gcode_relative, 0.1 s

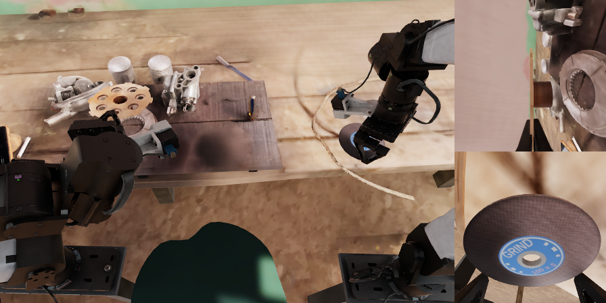R 265 -312 42, -12 -11 -99, 76 -65 -2, 92. L 220 216 177, 96 16 -21, -21 -1 -98, 4. Camera -85 6 559, 53 1 -85, 3 -100 0

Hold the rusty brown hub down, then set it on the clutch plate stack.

T1 G91 G1 X-0.6 Y-0.3 Z-3.8 A0.0 B0.0 C0.0 S81.4
T2 G91 G1 X-0.3 Y-0.7 Z0.4 A0.0 B0.0 C0.0 S0.0
